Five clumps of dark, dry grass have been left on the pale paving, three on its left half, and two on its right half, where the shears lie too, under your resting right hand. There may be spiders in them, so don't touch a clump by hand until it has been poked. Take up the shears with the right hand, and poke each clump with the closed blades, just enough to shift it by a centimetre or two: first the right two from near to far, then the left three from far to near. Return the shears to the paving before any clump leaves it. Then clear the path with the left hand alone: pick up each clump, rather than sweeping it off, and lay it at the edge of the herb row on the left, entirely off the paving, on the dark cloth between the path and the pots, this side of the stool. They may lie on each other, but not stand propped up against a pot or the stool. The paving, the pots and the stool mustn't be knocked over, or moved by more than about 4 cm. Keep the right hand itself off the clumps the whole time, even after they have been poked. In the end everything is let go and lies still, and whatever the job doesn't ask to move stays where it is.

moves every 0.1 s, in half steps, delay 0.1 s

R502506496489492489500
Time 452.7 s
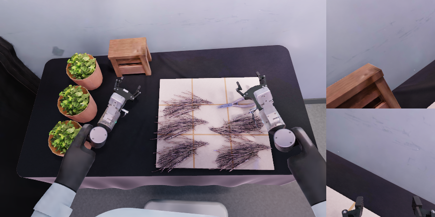C565 R562685366474509596589464528070e596659227 L448689370537514592584538461070e401659237

R503512492480482478500
R507504493480480474500
R505506494478480474500
R503506494478478474500
R508504495478478474500
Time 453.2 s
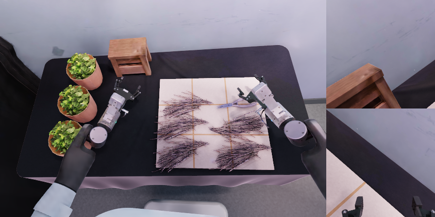C565 R562690364464533587576456548070e604653230 L448689370537514592584538461070e401659237

R508504495478480474500
R508504495480480474500
R508506495480480474500
R510508495478480472500
R508506497478480472500
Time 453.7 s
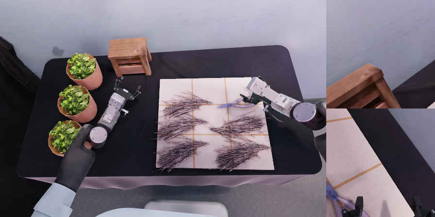C565 R563693361459559570553454571070e609644238 L448689370537514592584538461070e401659237

R508502499478480474500
R508504497478480474500
R506504498478480474500
R506506498478480476500
R506504500478480476500
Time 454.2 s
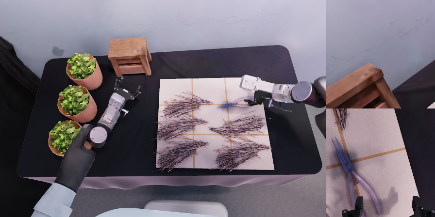C565 R565697358465581547528462588070e607637250 L448689370537514592584538461070e401659237

R504506498478480474500
R502504498480480474500
R502504498478480476500
R504506498478478474500
R502506498478480474500
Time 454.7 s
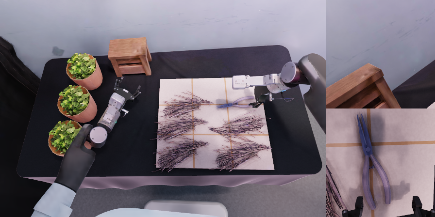C565 R567700355479595522504478597070e601631263 L448689370537514592584538461070e401659237

R502506496478480476500e456456556
R500502500487488485500e475458538
R510500501488488481500
R510506497482484477500
R498504498487486485500
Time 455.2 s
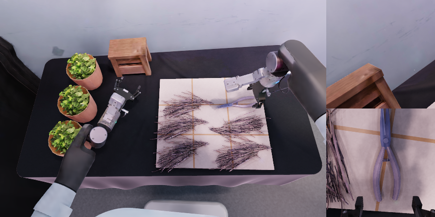C565 R568702353495600504487496599070e592624274 L448689370537514592584538461070e401659237

R498496504496494494500
R504498502
hold
hold
hold
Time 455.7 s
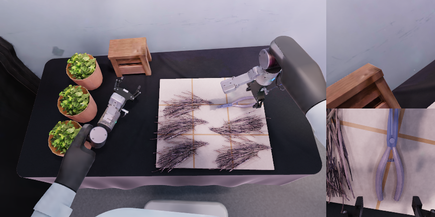C565 R568703354499600500483500598070e586622278 L448689370537514592584538461070e401659237

R496528504500502500492
R495558506500504500492
R494554500498502498494
R498538496
R500528498
R502522496500500500460e496496502
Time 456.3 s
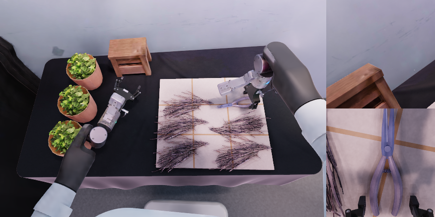C565 R567711355500600500484500599063e581624279 L448689370537514592584538461070e401659237

R502510496500500500460e502492502
R508498501500500498460
R504498502500502500460
R502500500500502500460
R500500500500500500460
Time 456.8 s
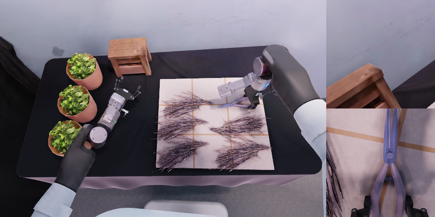C565 R567713354499600500484500599048e581623280 L448689370537514592584538461070e401659237

R502476500
R502452500
R502428496
R499420488
R500448494e532462493
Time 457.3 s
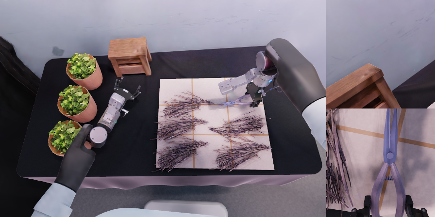C565 R567704353500600499484501599048e585620279 L448689370537514592584538461070e401659237

R500480500e512476501
R508498501
R504500500
hold
hold
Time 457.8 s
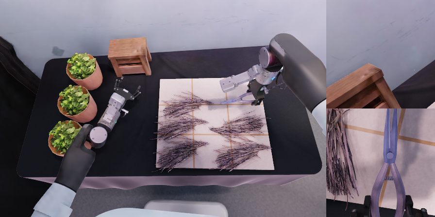C565 R567699352499600499484500599048e590615278 L448689370537514592584538461070e401659237

R505490488505488490490
R506482473510476481490
R503476464512470479490
R505476461512468479490e543450480
R505476463510468479490e535442483
R511472465510468475490
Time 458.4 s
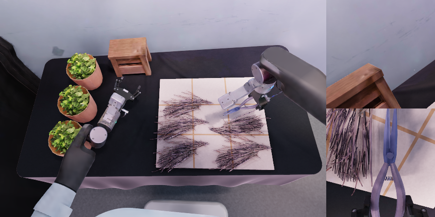C565 R568695345514598510463496593048e598609273 L448689370537514592584538461070e401659237

R507472467512470477490
R503476464512470479490
R505478461512470477490e517450485
R505482459510470477490e511444489
R507502463510470479490
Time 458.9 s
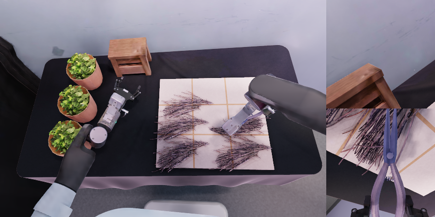C565 R570689337529592526439497579048e604600269 L448689370537514592584538461070e401659237

R507528461510474481490
R507538459503486490490
R503536462498496496490e496490502
R507520465e500482498
R507504461
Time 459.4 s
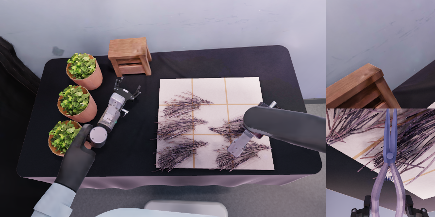C565 R572695328535587535429500570048e606596268 L448689370537514592584538461070e401659237

R500482496
R494466529
R493448537
R496442520
R497464508e498468496
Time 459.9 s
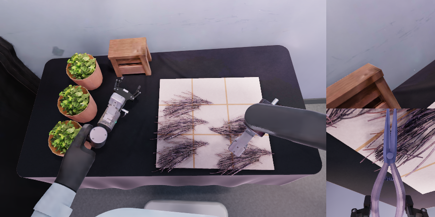C565 R572688329535587535428501570048e605592267 L448689370537514592584538461070e401659237

R496486504e496478500
hold
hold
hold
R506502528500508502490
R517504557498518502490
